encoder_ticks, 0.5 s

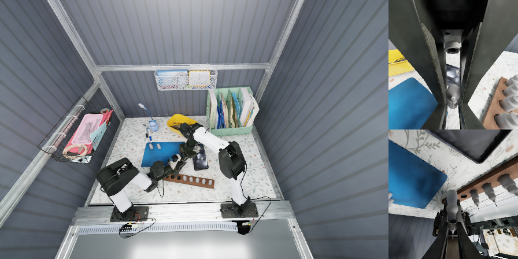R joints 39 116 101 -73 -28 94, 263 5 127, -28 39 -88, -82 -57 1, 15. L joints -43 102 19 69 12 5, 264 5 86, 55 -80 -22, -83 -57 -1, 19. Camera -130 -60 892, 63 -1 -77, -3 -100 -1
2488,3366,3192,1222,1731,3122,15,1557,3212,2261,2839,2187,2101,19

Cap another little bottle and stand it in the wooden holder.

2406,3394,3141,1239,1556,3021,9,1558,3214,2261,2845,2187,2103,14
